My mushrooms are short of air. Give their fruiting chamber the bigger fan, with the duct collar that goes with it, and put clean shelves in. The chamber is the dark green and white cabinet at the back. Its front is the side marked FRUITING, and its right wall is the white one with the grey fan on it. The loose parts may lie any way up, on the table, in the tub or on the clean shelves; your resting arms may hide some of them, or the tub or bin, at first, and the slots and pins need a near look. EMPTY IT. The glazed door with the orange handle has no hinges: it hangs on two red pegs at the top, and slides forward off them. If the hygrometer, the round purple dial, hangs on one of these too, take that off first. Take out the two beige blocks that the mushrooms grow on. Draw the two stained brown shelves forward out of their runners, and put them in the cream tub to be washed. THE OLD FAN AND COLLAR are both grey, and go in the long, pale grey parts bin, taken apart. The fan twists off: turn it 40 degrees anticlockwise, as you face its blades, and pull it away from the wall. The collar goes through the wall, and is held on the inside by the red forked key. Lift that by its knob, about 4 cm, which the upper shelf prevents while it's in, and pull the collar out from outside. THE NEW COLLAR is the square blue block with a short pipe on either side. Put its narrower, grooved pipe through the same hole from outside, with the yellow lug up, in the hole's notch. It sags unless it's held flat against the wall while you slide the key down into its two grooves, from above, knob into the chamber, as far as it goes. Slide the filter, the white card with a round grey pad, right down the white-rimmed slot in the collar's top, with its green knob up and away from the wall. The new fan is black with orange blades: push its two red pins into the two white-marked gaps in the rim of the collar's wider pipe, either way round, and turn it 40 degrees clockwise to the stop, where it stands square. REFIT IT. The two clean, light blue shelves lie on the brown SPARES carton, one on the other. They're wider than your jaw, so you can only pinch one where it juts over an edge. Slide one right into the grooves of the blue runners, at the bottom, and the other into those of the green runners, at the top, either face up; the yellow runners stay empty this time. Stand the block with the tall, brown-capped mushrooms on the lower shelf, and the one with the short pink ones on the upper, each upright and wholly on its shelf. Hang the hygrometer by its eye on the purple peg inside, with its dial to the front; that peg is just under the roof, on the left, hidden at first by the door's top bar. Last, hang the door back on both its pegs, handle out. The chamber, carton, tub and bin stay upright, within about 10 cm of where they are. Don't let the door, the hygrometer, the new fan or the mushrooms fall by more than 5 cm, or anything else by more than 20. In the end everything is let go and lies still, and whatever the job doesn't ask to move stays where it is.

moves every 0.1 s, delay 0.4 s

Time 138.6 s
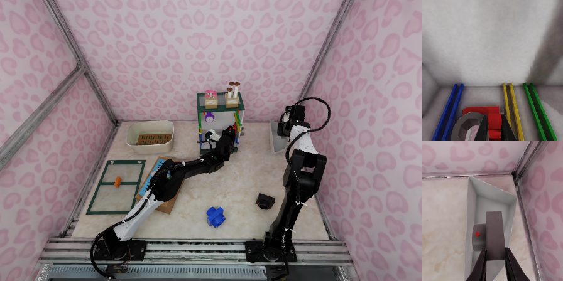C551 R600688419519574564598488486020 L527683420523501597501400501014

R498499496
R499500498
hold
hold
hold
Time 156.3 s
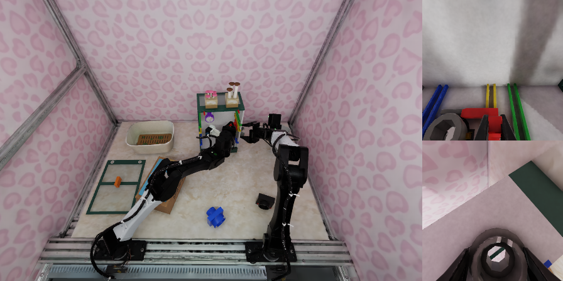C551 R540692421421538548504582443055 L527675421523501597502400501014

R500497501 L499494500
R500497501 L499494500
R500497501 L499495500
R500497501 L499495500
R500498501 L499494500
R500498501 L499495500
R500498500 L500495500
L500495500
L500497500
L500497500
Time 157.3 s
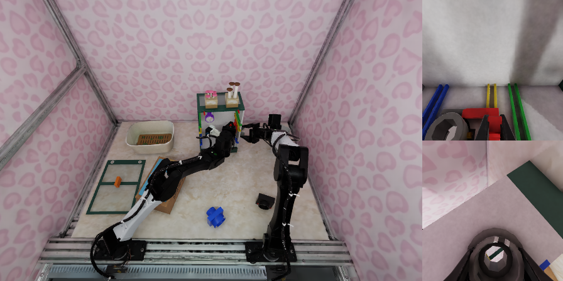C551 R540692421421538548504582442050 L527676421523502597501400501013

L499498500
L500498500
L500498500
hold
hold
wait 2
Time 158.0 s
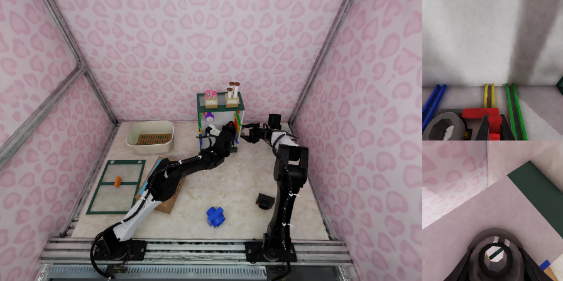C551 R540692421421538548504582443050 L527675421523501597501400501013

R503499500
R506499500
R508499500500500501490
R511499499
R512499499499500501490
R511499499
R510499500
R508499500
R507499500
R509499501
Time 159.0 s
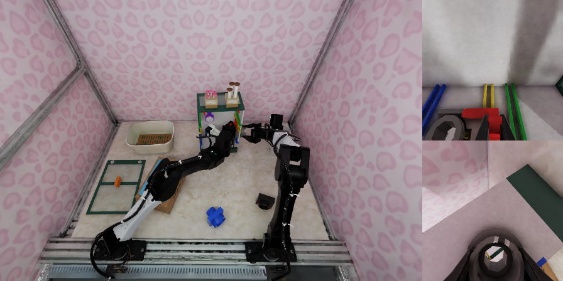C551 R542691421421537549503582442050 L527674421523501597501400501013

R511499501
R511499502501498500490
R510499502
R509500502
R506505500
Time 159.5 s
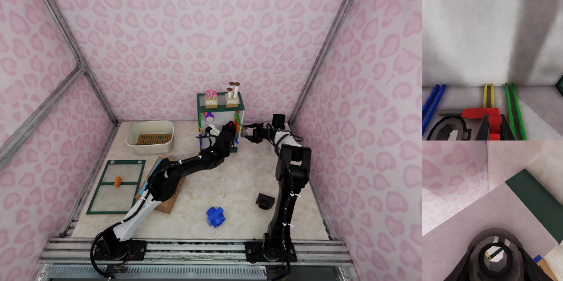C551 R545691421422538549503581442050 L527674421523501597501400501013

R503508499498498501490
R501508498497498501490
R501507498497498501490
R501507498497499501490
R501507499
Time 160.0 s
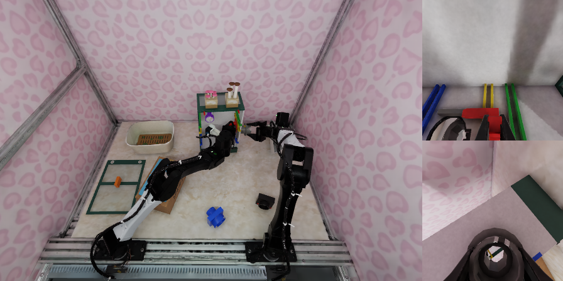C551 R548689422422537550504583445050 L527674421523501597501400501013

R501506499
R501504500
hold
hold
R500498500
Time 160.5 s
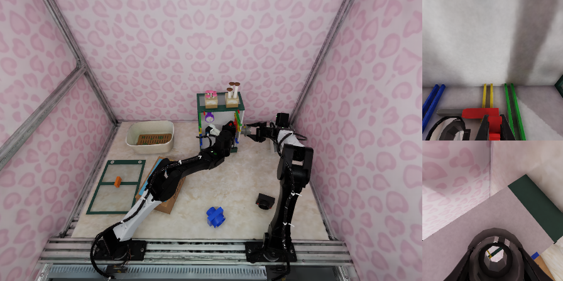C551 R548691422421537549504582443050 L527674421523501597500400501013

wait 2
R511500498502499496490
R522500497504498492490
R527500493507496485490
R526503489508495480490
R521507487508494477490
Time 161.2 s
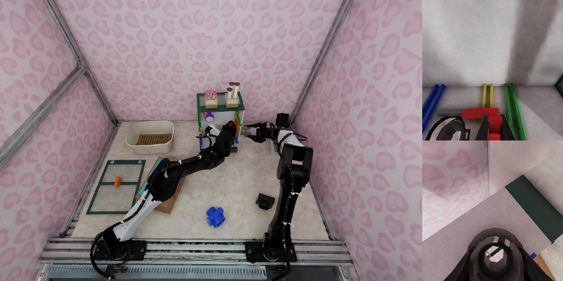C551 R549691422421538548504582443051 L527674421523501597500400501013

R520509489508493474490
R521507492509493473490
R524506496510493472490
R527510497509494472490
R528512498508494472490
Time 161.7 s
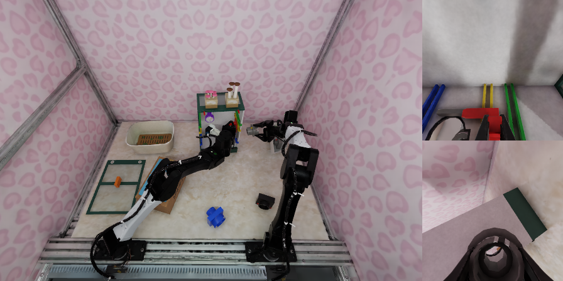C551 R558689420425545549521586453050 L527674421523501597500400501013

R528512500507494471490
R528512502507494471490
R528510503508494471490
R529510504508494472490
R530509506509494472490
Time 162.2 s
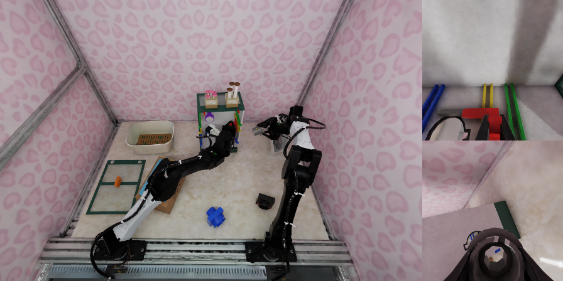C551 R566687420437558551551581470050 L527674421523501597500400501013

R532507509509494471490
R532506510510495471490
R532504512510495471490
R533503514511495471490
R535499518513495470490
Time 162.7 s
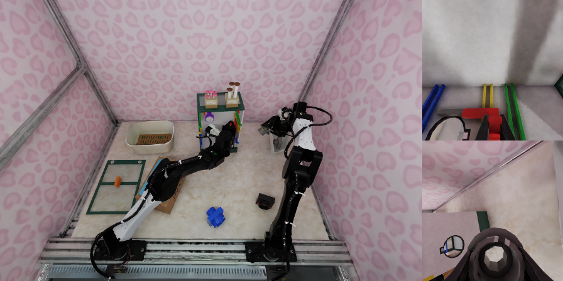C551 R575687422452568555576564487050 L527674421523501597500400501013

R536497521514495470490
R536497522514495470490
R536497524514495470490
R535496525514496471490
R534495528513496472490
